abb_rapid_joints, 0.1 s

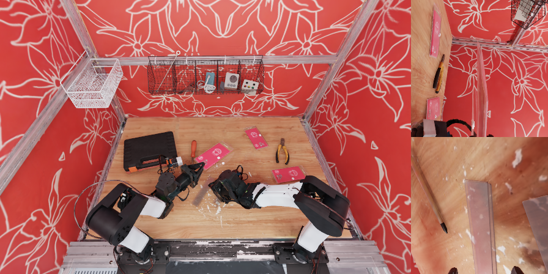R joints 53 98 44 9 1 91, 251 26 40, 44 56 -70, -44 -55 -71, 40. L joints -29 88 16 71 17 -95, 302 77 158, 69 -72 -1, 7 6 100, 9. Camera -133 58 875, 64 0 -77, 0 -100 -1
T_ROB_R: MoveAbsJ [53.2,98.0,43.9,8.9,0.8,91.0], vmax, fine, tool0;
T_ROB_R: g_MoveTo 40.0;
T_ROB_L: MoveAbsJ [-29.1,88.5,16.1,71.1,17.3,-94.5], vmax, fine, tool0;
T_ROB_L: g_MoveTo 8.6;

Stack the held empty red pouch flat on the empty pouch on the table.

T_ROB_R: MoveAbsJ [44.7,79.7,28.4,18.9,-0.8,89.0], vmax, fine, tool0;
T_ROB_L: g_MoveTo 5.0;
